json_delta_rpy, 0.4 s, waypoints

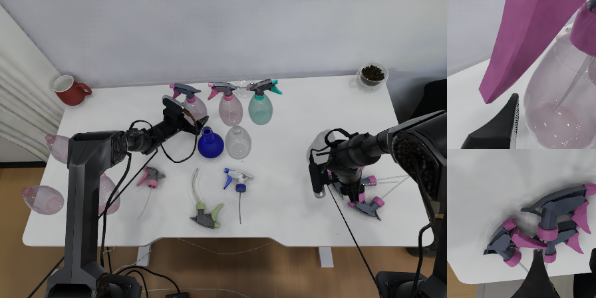R 294 -275 89, 13 -36 -93, 99 5 11, 48. L 573 177 51, 72 -56 -41, -61 -79 1, 93. Camera 2 -1 850, 47 9 -88, 0 -100 -10

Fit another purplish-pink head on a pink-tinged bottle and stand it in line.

{"right": {"position": {"x": -2.9, "y": 2.7, "z": -0.7}, "rotation": {"roll": -1.3, "pitch": -1.6, "yaw": 0.4}, "grip": 0.47}, "left": {"position": {"x": -82.9, "y": 122.6, "z": 65.6}, "rotation": {"roll": 0.3, "pitch": 0.2, "yaw": 13.0}, "grip": 1.00}}
